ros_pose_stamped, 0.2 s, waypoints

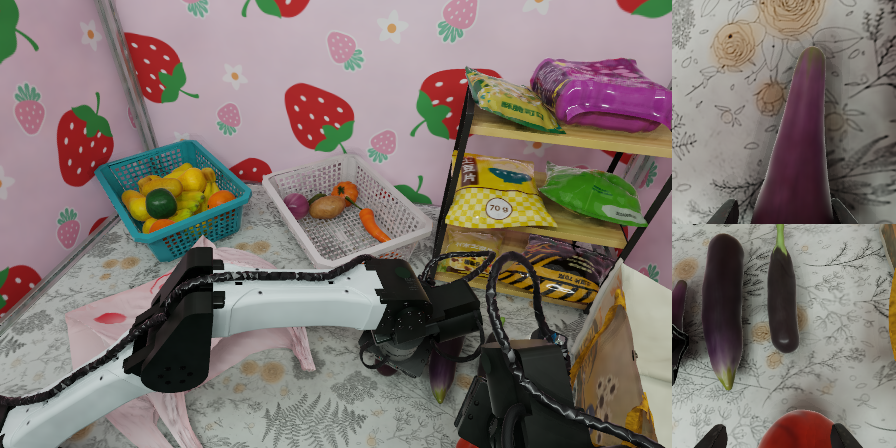R 180 -285 111, 66 -4 -75, -24 -96 -16, 56. L 299 -145 20, 42 5 -90, -25 -95 -17, 48. Camera -106 -143 615, 75 18 -63, 23 -97 0
right_pose: {position: {x: 0.1805, y: -0.2847, z: 0.1113}, orientation: {x: -0.924, y: 0.143, z: -0.355, w: 0.031}}
right_gripper: {position: 0.0564}
left_pose: {position: {x: 0.2995, y: -0.1449, z: 0.0200}, orientation: {x: -0.965, y: 0.143, z: -0.211, w: 0.056}}
left_gripper: {position: 0.0480}

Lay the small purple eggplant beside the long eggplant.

right_pose: {position: {x: 0.1802, y: -0.2847, z: 0.1120}, orientation: {x: -0.925, y: 0.138, z: -0.352, w: 0.032}}
right_gripper: {position: 0.0573}
left_pose: {position: {x: 0.3018, y: -0.1547, z: 0.0700}, orientation: {x: -0.963, y: 0.143, z: -0.222, w: 0.044}}
left_gripper: {position: 0.0476}
